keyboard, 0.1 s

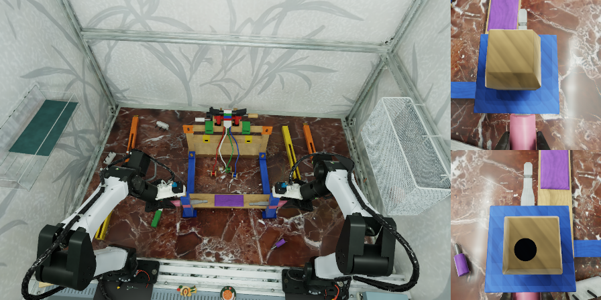R 207 853 371, -59 81 0, -1 0 100, 20. L -178 855 371, 59 81 3, 5 0 -100, 21. Camera 967, 0 82 57, 100 0 0

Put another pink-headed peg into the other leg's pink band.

R> x2 L> s1 x2
